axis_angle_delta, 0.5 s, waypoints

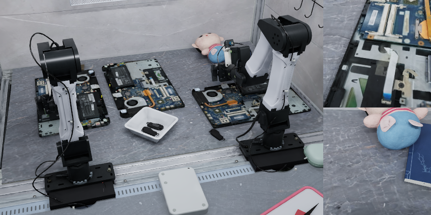R 378 -281 93, 92 -3 -38, -2 -100 3, 94. L 357 362 63, 84 24 -49, 26 -96 -3, 94. Camera -885 269 880, 79 -19 -58, -23 -97 0

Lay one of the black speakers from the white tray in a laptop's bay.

left position: 0.5 -3.4 1.2; rotation: 0.20 0.54 -0.82 9.5; gripper: 9.0
